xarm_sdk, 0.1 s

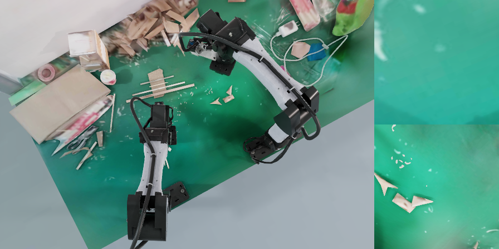R 294 -164 191, -1 0 -100, 66 -75 0, 40. L 205 111 21, 10 -4 -99, -41 -91 0, 3. Camera 87 71 1225, 9 -5 -99, -48 -88 0
right.set_servo_cartesian([294.0, -164.3, 190.6, -179.8, 0.3, 41.0])
right.set_gripper_position(368)
left.set_servo_cartesian([205.1, 110.6, 20.7, 179.9, -6.1, -24.2])
left.set_gripper_position(30)

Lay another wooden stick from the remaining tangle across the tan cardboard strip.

right.set_servo_cartesian([293.9, -164.3, 190.7, -179.9, 0.4, 41.1])
right.set_gripper_position(373)
left.set_servo_cartesian([209.1, 108.2, 33.9, 179.9, -6.2, -24.2])
left.set_gripper_position(0)
